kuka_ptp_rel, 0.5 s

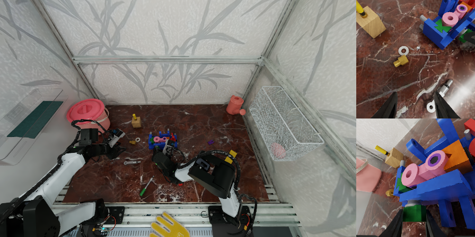R joints 59 115 48 41 28 63, 317 66 53, 81 43 -39, 4 -71 -70, 30. L joints 5 71 44 -31 28 38, 303 255 118, 51 -42 -75, -64 -77 0, 46. Camera -53 -57 797, 64 0 -77, 0 -100 0

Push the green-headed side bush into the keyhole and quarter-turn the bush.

R: PTP_REL {A1 0.11, A2 -0.04, A3 -0.11, A4 0.08, A5 0.05, A6 0.22}
R: GRIP(20.0)
L: GRIP(45.1)
